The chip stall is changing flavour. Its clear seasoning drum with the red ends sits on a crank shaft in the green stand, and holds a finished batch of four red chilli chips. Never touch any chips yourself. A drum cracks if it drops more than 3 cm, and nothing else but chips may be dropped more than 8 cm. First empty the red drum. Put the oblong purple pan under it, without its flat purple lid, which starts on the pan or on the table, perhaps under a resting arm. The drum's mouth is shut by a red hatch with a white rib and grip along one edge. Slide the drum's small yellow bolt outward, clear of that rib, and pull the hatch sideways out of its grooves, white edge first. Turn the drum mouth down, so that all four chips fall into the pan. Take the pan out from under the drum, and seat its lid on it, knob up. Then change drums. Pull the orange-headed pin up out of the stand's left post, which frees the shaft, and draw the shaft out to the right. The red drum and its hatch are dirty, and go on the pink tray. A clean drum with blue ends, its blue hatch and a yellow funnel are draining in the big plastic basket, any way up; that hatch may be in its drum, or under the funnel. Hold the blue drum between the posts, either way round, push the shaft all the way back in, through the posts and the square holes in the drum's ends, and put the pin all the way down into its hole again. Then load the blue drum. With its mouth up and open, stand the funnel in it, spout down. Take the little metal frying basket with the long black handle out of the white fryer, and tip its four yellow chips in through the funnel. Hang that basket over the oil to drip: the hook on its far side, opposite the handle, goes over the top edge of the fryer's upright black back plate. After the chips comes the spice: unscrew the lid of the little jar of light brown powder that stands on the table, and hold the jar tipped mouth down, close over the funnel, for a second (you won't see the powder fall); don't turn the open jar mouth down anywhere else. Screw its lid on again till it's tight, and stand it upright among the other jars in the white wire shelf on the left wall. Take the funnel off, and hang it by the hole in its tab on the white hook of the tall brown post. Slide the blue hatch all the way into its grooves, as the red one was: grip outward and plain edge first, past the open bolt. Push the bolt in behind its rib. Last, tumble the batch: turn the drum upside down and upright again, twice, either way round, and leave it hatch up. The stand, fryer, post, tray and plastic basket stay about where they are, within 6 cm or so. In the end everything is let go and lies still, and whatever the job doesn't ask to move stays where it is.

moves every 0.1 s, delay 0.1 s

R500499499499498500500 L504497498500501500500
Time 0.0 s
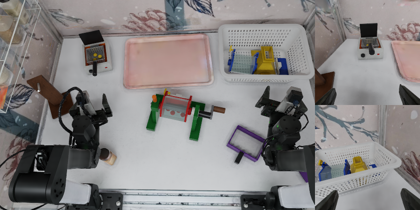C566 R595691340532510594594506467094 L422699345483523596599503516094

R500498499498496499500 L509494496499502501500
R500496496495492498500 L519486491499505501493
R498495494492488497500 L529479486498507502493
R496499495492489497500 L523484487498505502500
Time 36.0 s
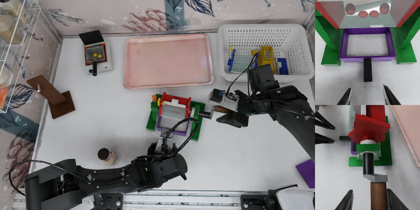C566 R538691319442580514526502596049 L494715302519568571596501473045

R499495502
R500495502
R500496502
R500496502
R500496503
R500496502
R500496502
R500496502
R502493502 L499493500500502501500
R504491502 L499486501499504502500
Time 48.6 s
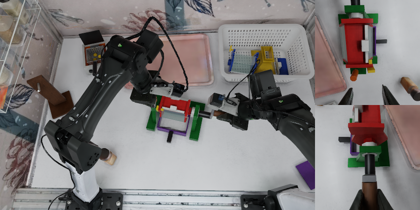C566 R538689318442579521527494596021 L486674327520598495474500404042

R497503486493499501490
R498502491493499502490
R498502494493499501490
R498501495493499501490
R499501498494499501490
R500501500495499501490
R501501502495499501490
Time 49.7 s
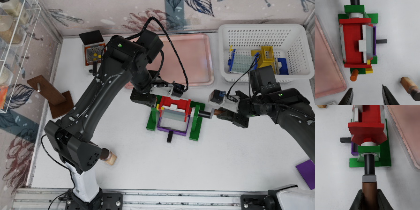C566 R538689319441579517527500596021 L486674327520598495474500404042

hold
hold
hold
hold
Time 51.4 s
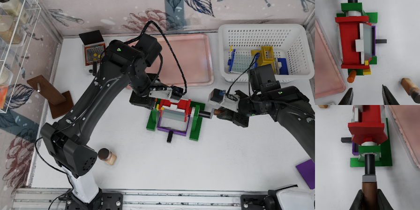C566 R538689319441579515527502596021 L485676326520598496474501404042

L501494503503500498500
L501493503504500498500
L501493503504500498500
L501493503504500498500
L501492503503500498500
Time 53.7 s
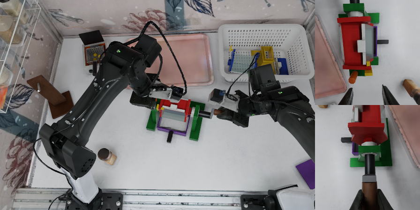C566 R538689319441579515527502596021 L486677326521598498474503404042

L504512503
L505510503
L505508502
L505509501
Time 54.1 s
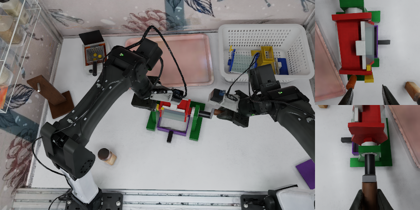C566 R538689319441579515527502596021 L486681327521598497474503404042

L505507501
L504507500
L504507500
L503506500
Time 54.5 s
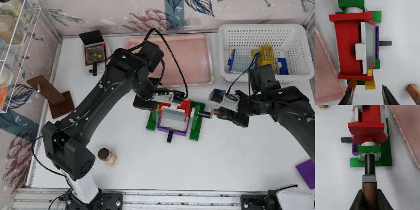C566 R538689319441579515527502596021 L487684327522598498474504404042

L503504500
L503503500
L502502499
L502502499
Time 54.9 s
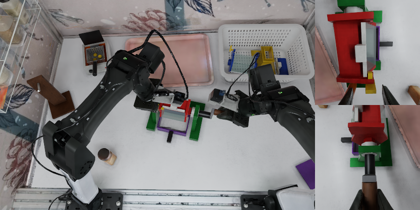C566 R538689319441579515527502596021 L487685327522598498474504404042

hold
hold
hold
hold
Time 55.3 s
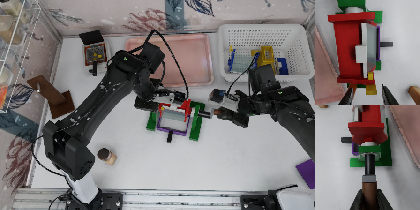C566 R538689319441579515527502596021 L487685327522598498474504404042

hold
hold
hold
hold
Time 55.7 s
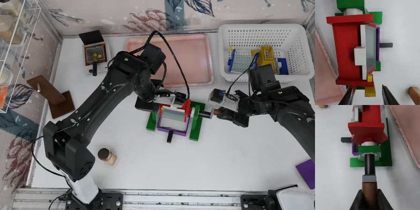C566 R538689319441579515526502596021 L488685326522598499474504404042

hold
hold
L500500500500500500495
L500500500500500500495
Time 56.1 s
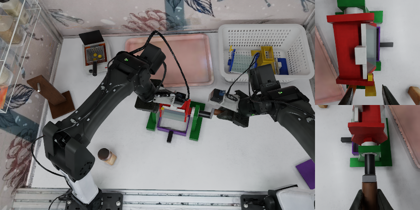C566 R538689319441579515526501596021 L488686327521598499474505403041

L500500500500500500490
L500500500500500500490
L500500500500500500490
L500500500500500500490
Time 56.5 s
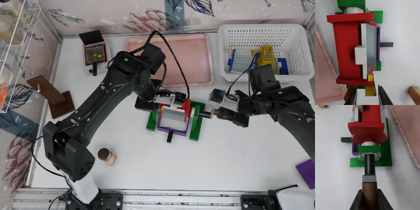C566 R538689319441579515526501596021 L488686327521598499474505403028

L500500500500500500490
L500500500500500500490
L500500500500500500491
L500500501500500500492
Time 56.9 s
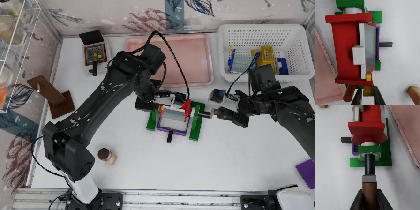C566 R538689319441579515526501596021 L488685326521598499474504404015

L500500501500499500493
L500500501500500500495
L500500502500500500495
L499500502500500499505
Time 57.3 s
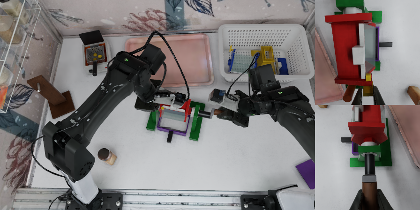C566 R538689319441579515526501596021 L488685326521598499474504404014

L499500502
L496500502
L494500503
L492500503
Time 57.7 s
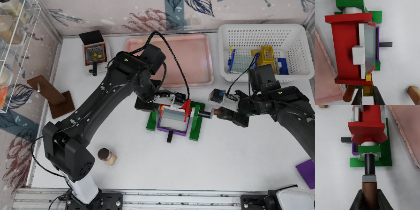C566 R538689319441579515526501596021 L488685326521598499474504404014

L490500503
L489500503
L490500503
L493500503
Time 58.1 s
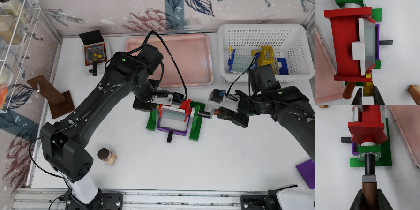C566 R538689319441579515526501596021 L486685327521598499474505404014

L494500502
L495500502
L495500502
L496500502
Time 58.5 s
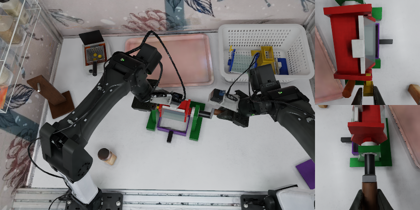C566 R538689319441579515526501596021 L485685327521598499473505404014

L496500502
L496500502
L496500502
L496500502
L496500502
L497500502
L498500501
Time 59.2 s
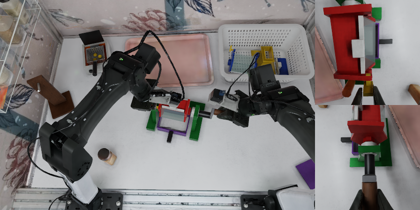C566 R538689319441579515526501596021 L485686327522597498473505404014

L498500501
L498500501
L498500501
L498500501
L498500501
L498500501
L498500501
L498500501
L498500501
L498500501501499501526
L498500501501499501526
L500500500500500501516
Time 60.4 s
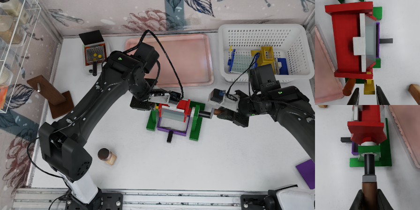C566 R538689319441579515526501596021 L484686327523597498474505404023

L505500496
L507499495
L507499495
L506494495
L505489495
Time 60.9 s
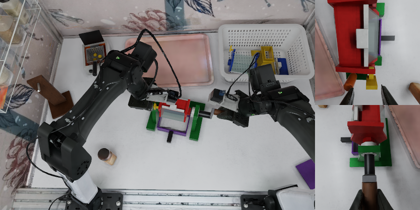C566 R538689319441579515526501596021 L482686328521598499475505403039

L509480496500502497500
L513472497500502495500
L523477495498502492500
L529487493496503490500
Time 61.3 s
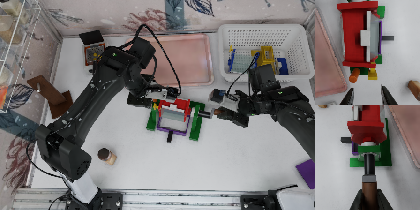C566 R538689319441579515526501596021 L483679329523597502476508403039

L533498490493503489500
L533502491493503490500
L533503493494503490500
L533503494495503491500
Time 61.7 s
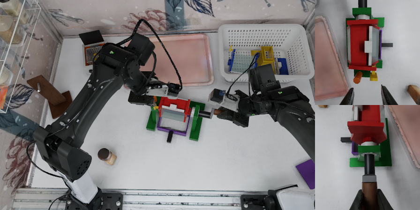C566 R538689319441579515526501596021 L486676328530595500477508403039

L531503495495503491500
L528503496496503493500
L528504496496503493500
L528504496496503493500
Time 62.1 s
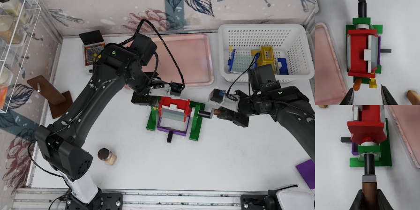C566 R538689319441579515526501596021 L489676328535594498477506403039

L529504496496503493500
L526504496496503494500
L524504496497503495500
L522504496497503496500
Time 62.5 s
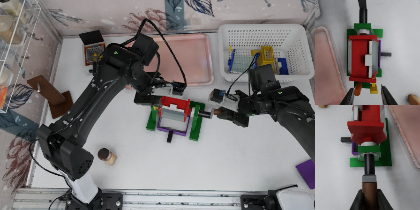C566 R538689319441579515526501596021 L492676327537593497477506403039

L521504496497503496500
L520504496497503496500
L519504496497503496500
L519504496497503497500
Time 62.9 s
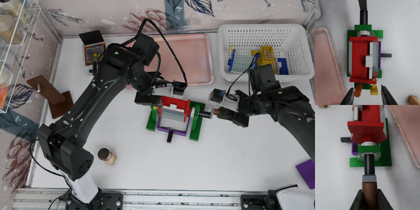C566 R538689319441579515526501596021 L492676327538592497477506403039

L519504496497503497500
L519504496497503497500
L518505496497504497500
L518505496497504497500
L519505496497504497500
L519504496497504497500
L518504496497504497500
L518504495497504497500
L518504495497504497500
L518504496498504497500
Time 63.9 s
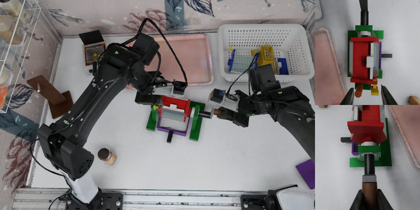C566 R538689319441579515526501596021 L493676328538592497477506403039

L518504496498504497500
L518504496498504497500
L518504495497504497500
L518505495497504497500
L516504496497503497500
L513503497498502497500
L512502497498502498500
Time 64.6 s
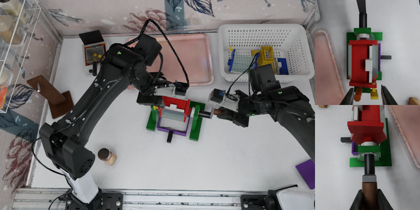C566 R538689319441579515526501596021 L494676327539592496476505403039

L512503497498502498500
L511503497498502498500
L512503497498502498500
L511503497498502498500
L511503497498502498500
L512503497498502498500
L512503497498502498500
L511503497498502498500
L512504497498502498500
L513506497498502498500
L515510496498502498500
L517515496498502498500
L518520494497502499500
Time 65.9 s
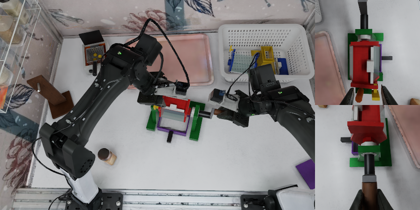C566 R538689319441580515526501596021 L495677328540592496476506403039

L518521494497502499500
L516517496498502499500
L515517496
L514516497
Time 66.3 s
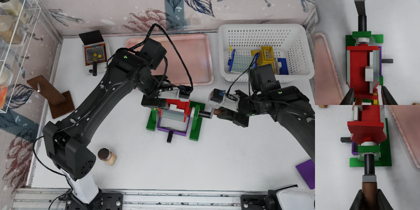C566 R538689319441580515526501596021 L497680327540592496475506403039

L514517496497501499500
L513515496
L512516495497501499500
L513517494497502500500
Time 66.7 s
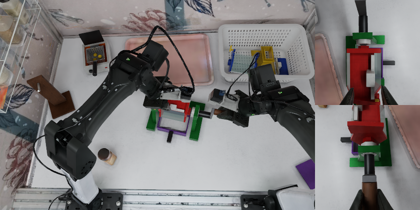C566 R538689319441580515526501596021 L498683327540592496475507403039

L512515494497502500500
L512512495498502499500
L510512495497501500500
L509512495497501500500
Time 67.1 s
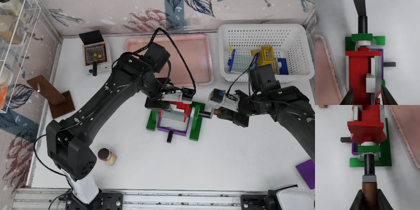C566 R538689319441580515526501596021 L499684327540591496475507403039

L509510495497501500500
L509510495497502500500
L509510494497502500500
L509510494497502500500
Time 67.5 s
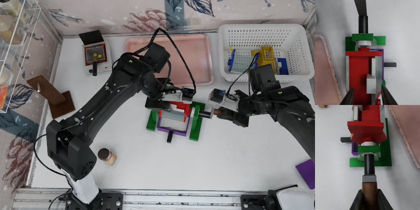C566 R538689319441580515526501596021 L500685327541591496475507403039

L509510494497502500500
L509510494497502500500
L508510494497502500500
L507509495497501500500
L505506497
L503503498
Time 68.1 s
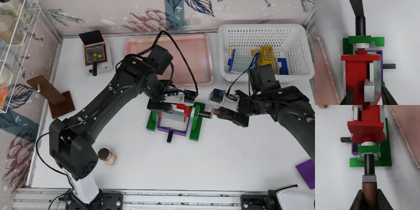C566 R538689319441580515526501596021 L501687326540592495474506404039

L503502498
L503502497
L503502497
L503502498
L503501497
L503501497
L503501498
L503501497
L503501497
L503501497
L503501497
L503501498
L503501498
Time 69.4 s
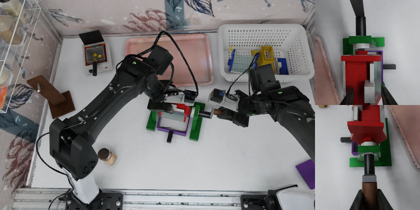C566 R538689319441580515526501596021 L501687326540591494474505404039

L502501498
L501501499
L501502499
L501502499
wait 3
L501501500499500500461
L501501500499500500461
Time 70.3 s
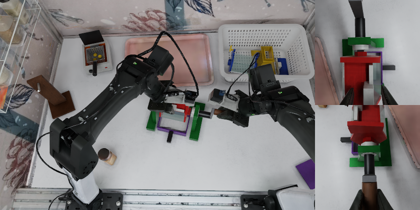C566 R538689319441580515526501596021 L501687325540591494474505404028

L500501500499500500483
L500500500500500500488
L500500500500500500488
L500500500500500500488
L500500498
L499501495
L498501489
L496501483
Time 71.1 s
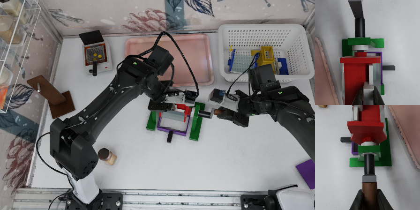C566 R538689319441580515526501596021 L502687325541591494474505404013

L495502477
L493502471
L492502468497500502490
L491502467496500503490
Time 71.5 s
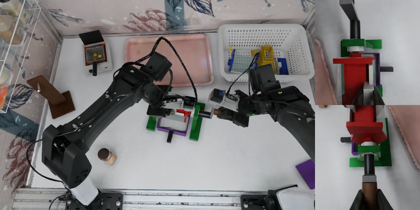C566 R538689319441580515526501596021 L501687321543590497474509404014

L491501467496500502490
L491501466496500502490
L491499467497500502490
L491498469
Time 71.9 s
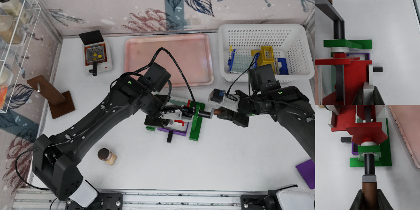C566 R538689319441580515526501596021 L499689312541591494473506404013

L491485475
L492469482
L493449491501493497490
L493435497500488497490
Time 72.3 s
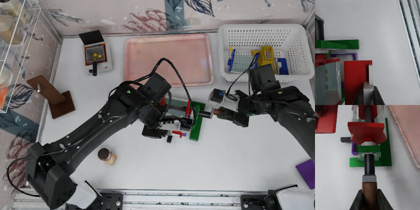C566 R538689319441580515526501596021 L497688304539592490473501404013

L491434512499482496490
L486441522497479497490
L482465531497480499490
L481486538497482501490
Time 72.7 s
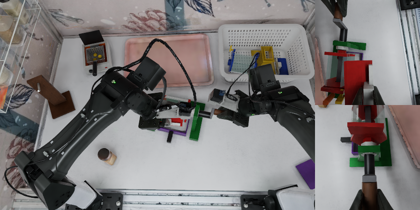C566 R538689319441580515526501596021 L496669309545589497488503401013

L483501540498485502490
L488501530499490501490
L489496533503491500490
L489493538505490500490
